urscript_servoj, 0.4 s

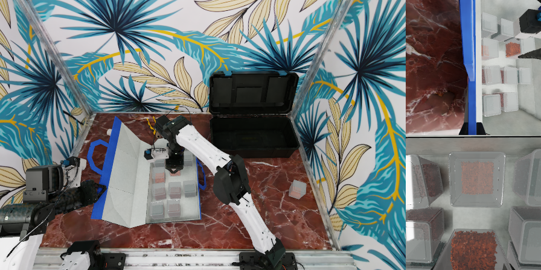R joints 44 137 138 -85 -8 -50, 333 47 116, -5 17 -98, 100 7 -4, 50. L joints 3 39 59 -70 22 -18, 176 248 245, 59 -34 -73, 7 -88 47, 5. Camera -111 -66 884, 62 -1 -78, 0 -100 1
servoj([0.7659, 2.3968, 2.4091, -1.4830, -0.1385, -0.8731]) # right
rq_move(117) # right
servoj([0.0607, 0.6801, 1.0231, -1.2264, 0.3908, -0.3186]) # left
rq_move(242) # left

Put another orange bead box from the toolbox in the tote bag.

servoj([0.7605, 2.3560, 2.1719, -1.2473, -0.1375, -0.8798]) # right
rq_move(148) # right
rq_move(255) # left
